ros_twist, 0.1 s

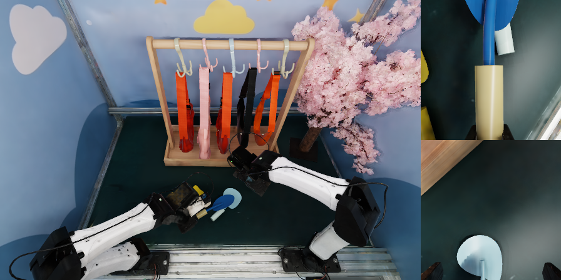R 268 -108 126, 33 -8 -94, -62 -77 -15, 86. L 136 122 73, 16 -35 -92, -85 -53 5, 20. Camera -129 62 870, 64 -1 -77, -1 -100 1

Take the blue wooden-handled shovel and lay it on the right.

right_twist: {linear: {x: -0.022, y: 0.130, z: 0.007}, angular: {x: 0.21, y: 0.36, z: -0.32}}
right_gripper: {position: 0.084}
left_twist: {linear: {x: -0.020, y: -0.025, z: 0.001}, angular: {x: 0.00, y: 0.02, z: -0.07}}
left_gripper: {position: 0.000}
